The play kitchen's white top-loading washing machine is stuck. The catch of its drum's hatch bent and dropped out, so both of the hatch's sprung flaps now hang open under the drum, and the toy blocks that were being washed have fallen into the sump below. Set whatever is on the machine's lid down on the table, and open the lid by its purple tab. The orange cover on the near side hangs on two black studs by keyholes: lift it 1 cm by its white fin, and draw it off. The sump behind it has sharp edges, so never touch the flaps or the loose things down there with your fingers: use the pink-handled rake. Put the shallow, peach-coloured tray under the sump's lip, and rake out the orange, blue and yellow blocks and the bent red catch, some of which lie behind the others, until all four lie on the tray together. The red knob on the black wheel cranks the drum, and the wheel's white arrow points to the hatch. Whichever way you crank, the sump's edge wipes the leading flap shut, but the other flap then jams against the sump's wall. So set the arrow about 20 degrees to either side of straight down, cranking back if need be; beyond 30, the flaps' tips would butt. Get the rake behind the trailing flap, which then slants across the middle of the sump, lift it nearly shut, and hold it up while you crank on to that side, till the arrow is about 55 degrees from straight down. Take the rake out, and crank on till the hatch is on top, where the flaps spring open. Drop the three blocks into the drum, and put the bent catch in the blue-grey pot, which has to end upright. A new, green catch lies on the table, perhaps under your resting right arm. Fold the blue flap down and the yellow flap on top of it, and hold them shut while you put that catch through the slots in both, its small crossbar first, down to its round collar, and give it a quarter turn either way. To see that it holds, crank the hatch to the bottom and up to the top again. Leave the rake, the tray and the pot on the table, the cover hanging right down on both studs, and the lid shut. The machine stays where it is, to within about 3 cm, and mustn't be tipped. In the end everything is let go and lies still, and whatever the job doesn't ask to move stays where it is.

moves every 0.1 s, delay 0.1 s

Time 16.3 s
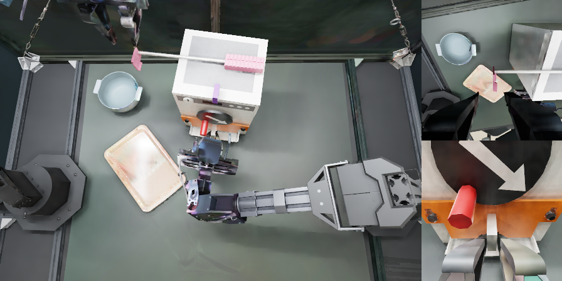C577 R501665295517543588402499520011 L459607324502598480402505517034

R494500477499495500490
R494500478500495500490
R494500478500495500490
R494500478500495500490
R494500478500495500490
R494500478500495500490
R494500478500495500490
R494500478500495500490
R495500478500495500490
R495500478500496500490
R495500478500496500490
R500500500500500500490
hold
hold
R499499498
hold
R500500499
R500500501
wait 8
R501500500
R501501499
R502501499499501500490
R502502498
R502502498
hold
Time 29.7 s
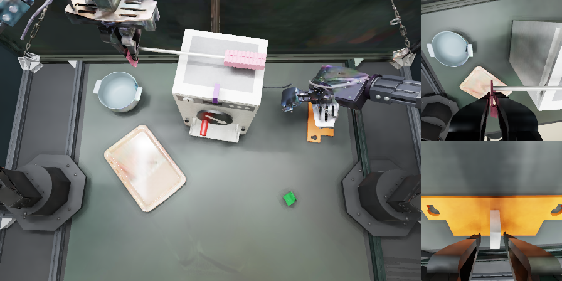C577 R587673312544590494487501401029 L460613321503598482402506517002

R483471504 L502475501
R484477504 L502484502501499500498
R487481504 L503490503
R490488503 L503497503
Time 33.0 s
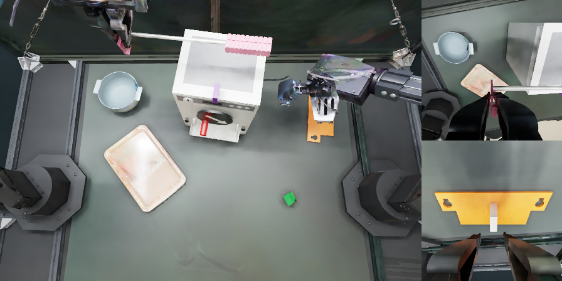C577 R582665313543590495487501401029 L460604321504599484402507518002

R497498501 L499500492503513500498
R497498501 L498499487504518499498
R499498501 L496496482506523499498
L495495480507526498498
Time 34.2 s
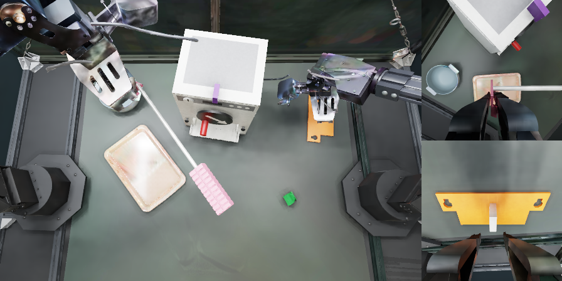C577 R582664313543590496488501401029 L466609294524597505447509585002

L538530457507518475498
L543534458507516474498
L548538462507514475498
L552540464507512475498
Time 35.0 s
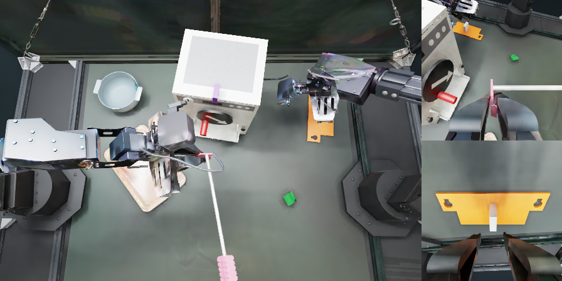C577 R582664313543590496488501401029 L502633270576565505485510598002

L564554495509499481498
L565553498511498481498
L562550504511496483498
L560545507509495483498
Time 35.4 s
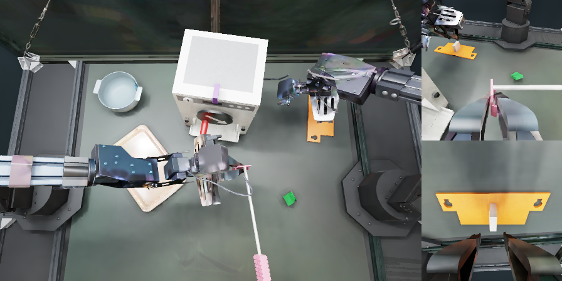C577 R582664313543590496488501401029 L525652268588546512486501599002

L549539509507496487498
L540534508505498491498
L528523505503499494498
L519515504502499497498
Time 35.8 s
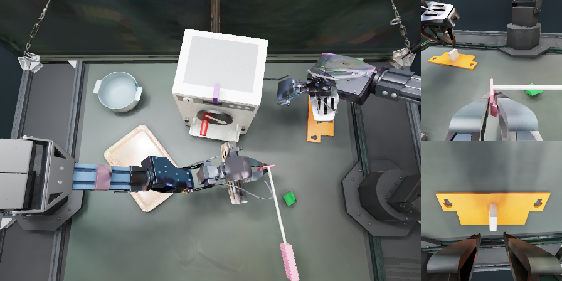C577 R582664313543590496488501401029 L539665270592535517483496598002

L510506504
L505502503
L503500503
L503498503
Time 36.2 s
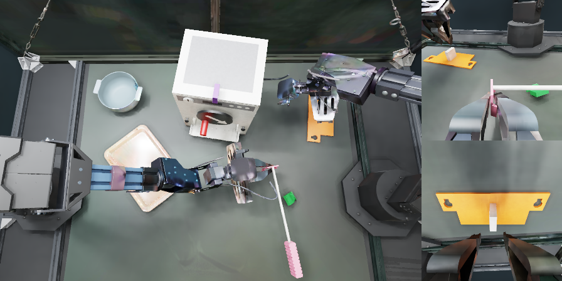C577 R582664313543590496488501401029 L541667270592535518482496598002

L503498503
L502499503
L502499503
L502499502
L502499503
L502499503
L502499502
L502499503
L502499502
L502499502
L502499502
L502499502
L501503502
L501506502501501500498
L500513502502501501498
L500517502502502502498
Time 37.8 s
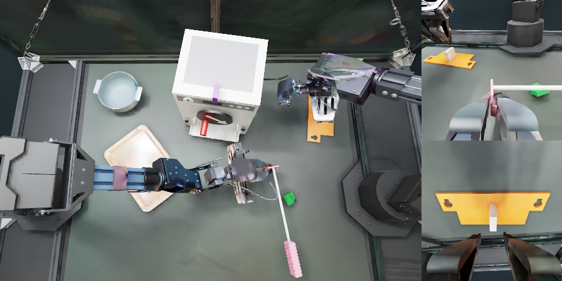C577 R582664313543590496488501401029 L541669270592535517483495598002

L499520503502501502498
L499519505502500502498
L500514504
L500511505
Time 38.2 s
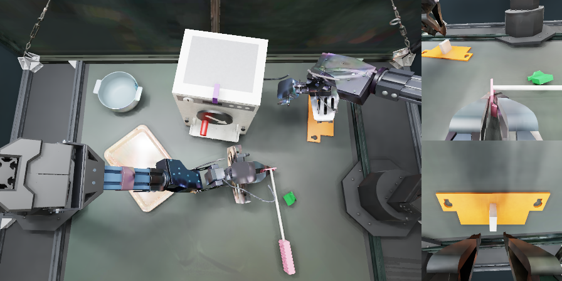C577 R582664313543590496488501401029 L541676270591537517485492599002

L500508504
L501505504
L499505504
L499504504
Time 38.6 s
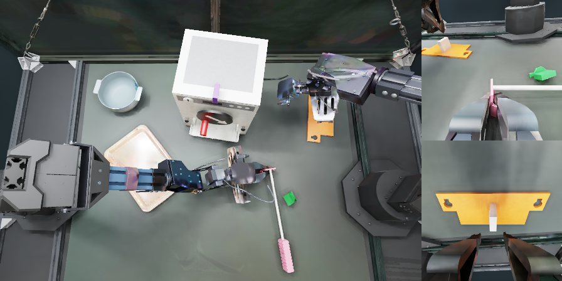C577 R582664313543590496488501401029 L541677270592536517485492599002

L499503503500500501520
L499503503500500501520
L499503504500500501514
L499502504
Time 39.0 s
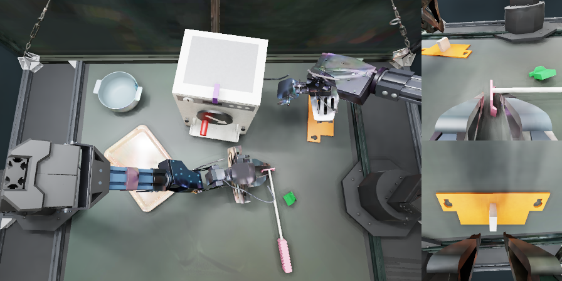C577 R582664313543590496488501401029 L541677270592536517486491599021

L499502504
L499502504
L499502504
L496500503
L492499503
R498499495503502499500 L485494501
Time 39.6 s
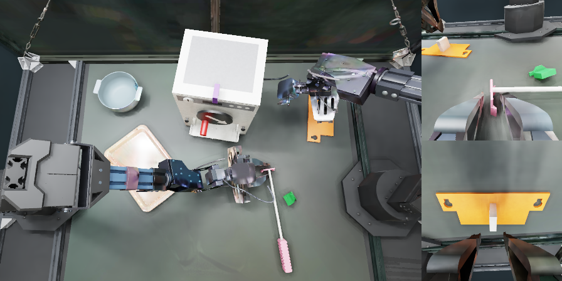C577 R582664313543590496488501401029 L541678270592536516486491599021

R496498490505503498500 L476491500
R490495476510506497500 L470480497495500503500
R487493466514509495500 L466468496491500504500
R484492457518509495500 L463454497487500508500
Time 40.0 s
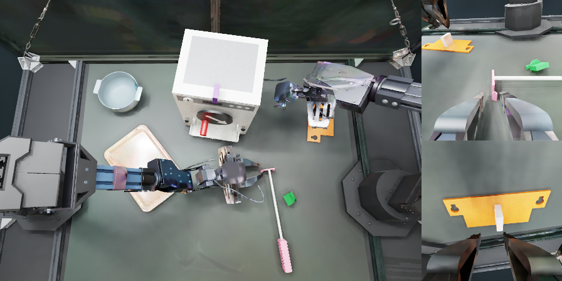C577 R578662307545589503479514403029 L532673269590540514486496599021

R483492452521509496500 L461447498485500512500
R483493449524507498500 L461443503487496515500
R484494448525506499500 L460445506489496516500
R492497467516503499500 L473465503491497510500
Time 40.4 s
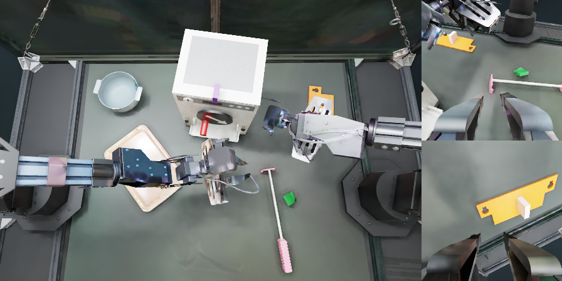C577 R570659288548585523468541415029 L520653268582556509483509598021

R500500486507500499500 L485485504495498504500
R506502500 L493498503
R505502502 L496500503
R505502502 L496500503
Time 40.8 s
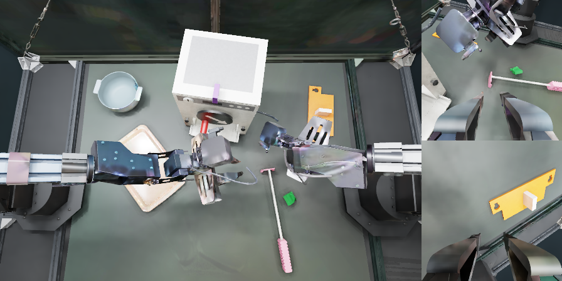C577 R568658284547584527468545417029 L517649268581559507481513597021

R504502502 L496500503
R504502502 L496501502
R504502502 L496501503
R505502502 L496500503
R505502502 L496500503
R503502502 L497500502
R503501501 L497500503
R503501501 L497501503
R503501501 L497500503
R503502501 L497501503
R503501502 L498500502
R503501501 L497501503
R503502501 L498501502
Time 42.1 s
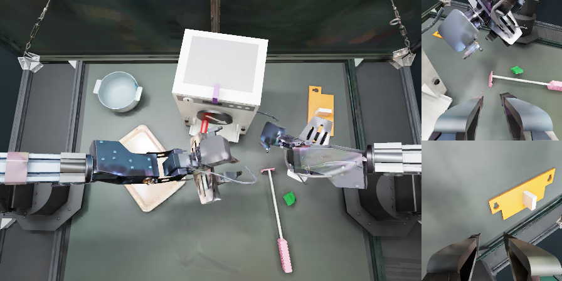C577 R569658284548583528468546417029 L517649269580559508481513597021

R503502501
R503501501
R503501501
R503501502
R503502502
R503501501
R503501501
R503501501
R503501502
R503502501
R503502501
R503501501
R503501501
R503501501
R503501501
R503501501
R503501501
R503501501
R502501501
R502501501
R502501501
R502501501
R502501501
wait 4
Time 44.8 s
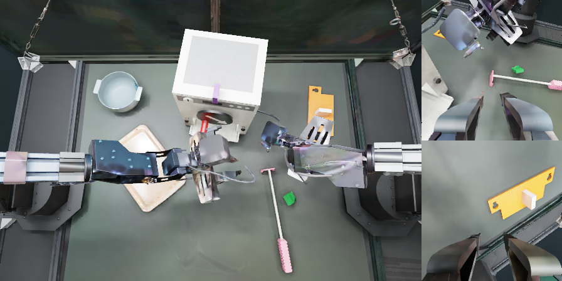C577 R570659285548583528468546417029 L516650269580559508481513597021

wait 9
R497499494503500501500 L498495501499499501500
R495499488506501502500 L495491501498499503500
R490498474513501504500 L491480504497496506500
R486498463518500506500 L488472507497494509500
R483498451522499508500 L486464511501490511505
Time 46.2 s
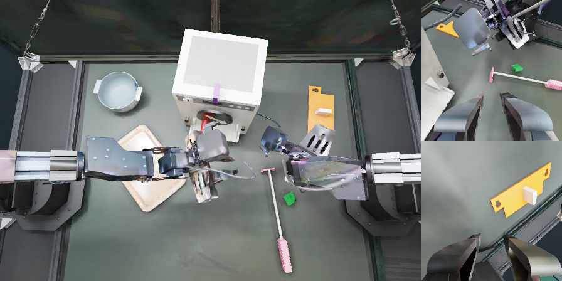C577 R567658278546581537462556427029 L512645269575565508475517595021

R482499446525499511500 L485461514503486512505
R481500443526500516500 L486461516508481511500
R479500441526500520500 L487461515511478509500
R479501440524501524505 L489462518516473505500
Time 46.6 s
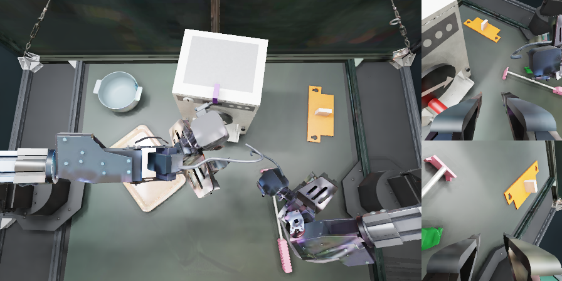C577 R561660258535571561449569449029 L506633276561574528451508587025

R480502439523502527505 L490462521519470502500
R481504437520503531500 L493466524523468498505
R482506435517504534500 L495472526525466496505
R484507434513505537500 L496476527527467491505
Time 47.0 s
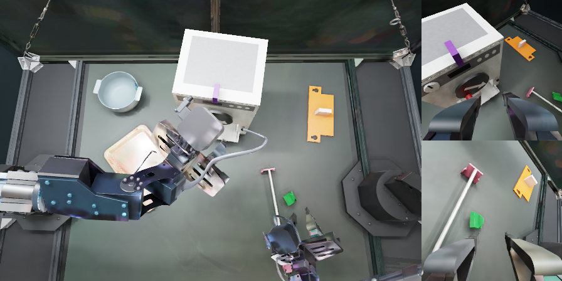C577 R555663237515561578422556471033 L502621285543563565420493560030

R485508434510506539500 L497477526528468488500
R487508437507506538500 L499480523528472487500
R488508442504506535500 L500482521527475487500
R492505457501504526500 L501487514521483490500
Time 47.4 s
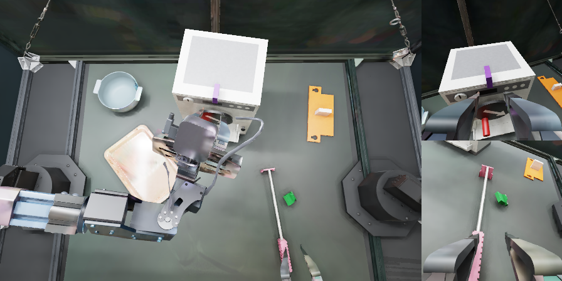C577 R550668216496553585402516485033 L501614295521534592403495524032

R494502469500503518500 L501490509516488492500
R496498482499501510500 L502494503510494495500
R497496490500500505500 L503497501505497498500
R499495494 L503499499
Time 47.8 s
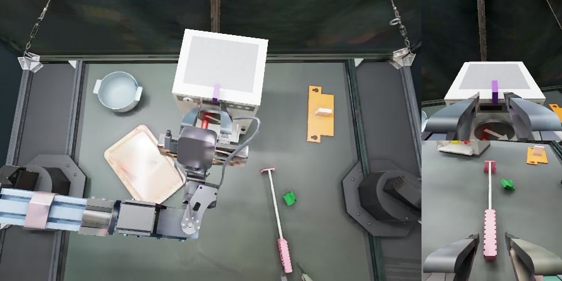C577 R548670209491551585401502488033 L501611298514521597401499514032

R499495495 L503500499
R500495495 L502500499
R500495495 L502500499
R500495495 L502500499
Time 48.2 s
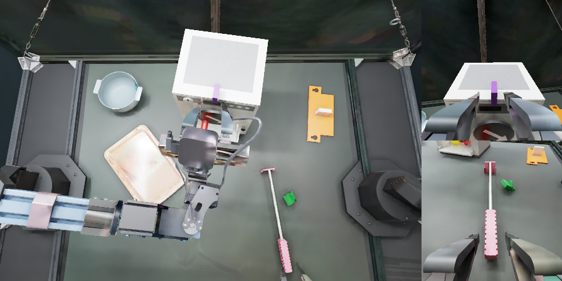C577 R548670209491551586401501488033 L501612298513521597401499514032

R500495495 L502500498
R500495495 L502500499
R499496496 L501500499
R499496497 L501499499
R499497498 L501499499
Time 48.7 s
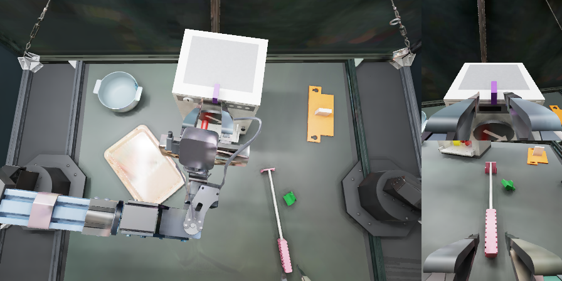C577 R548670208490551586401501488033 L501612298513521597401499514032

R499498499 L502499499
R499498499 L501499499
R499498499 L502499498
R499498499 L501500499
R499498499 L501499499
R500498499 L501499499
R500498499 L501499499
L501500498
R500498499 L501500499
hold
R500498499
L502501498
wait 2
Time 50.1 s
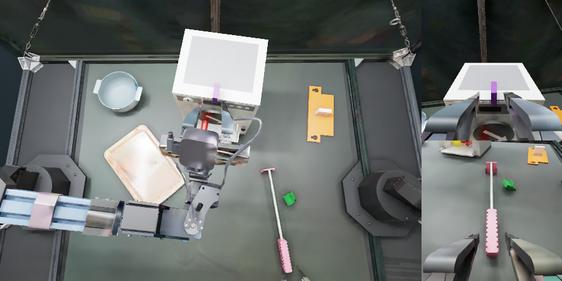C577 R548669208489551585401500487033 L501612298513520597401499514032

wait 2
L501500502
L501501505
L502503510
L503505515
L501505515
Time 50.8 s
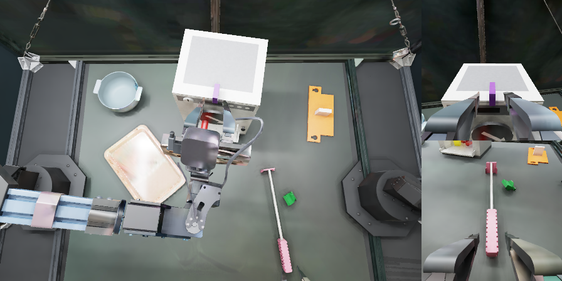C577 R548669208489551585401500487033 L502612299514520597401499514032

L501504514
L501504511
L501504511
L501504510
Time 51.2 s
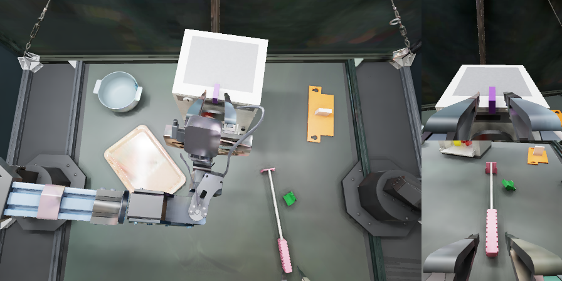C577 R548669208489551585401500487033 L503613303513520597401499514032

L500504509
L500504509
L500504508
L500503507500500500494
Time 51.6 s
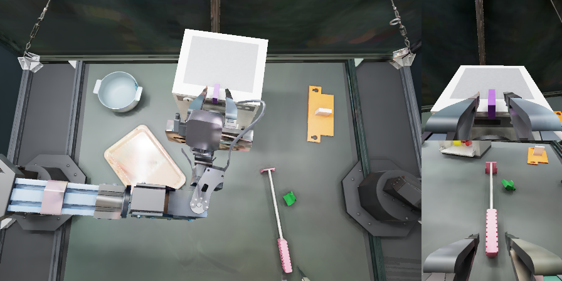C577 R548669208489551585401500487033 L503613305513520597401499514032

L500503505500500501494
L499503503500500501488
L499502502500500501488
L499502502500500501488
